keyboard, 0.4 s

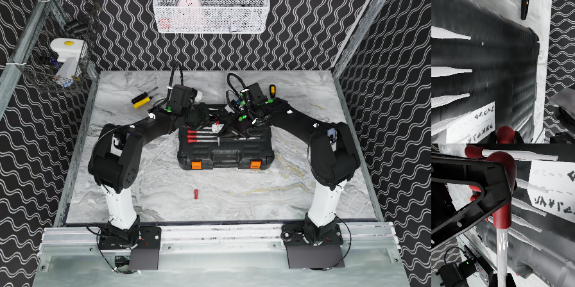R 29 810 479, -76 64 -7, 65 76 0, 5. L 10 814 554, 76 56 32, 58 -81 4, 10. Camera 944, 1 88 48, 100 -2 0

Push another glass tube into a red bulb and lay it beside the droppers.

R> a1 x5 L> a1 x10
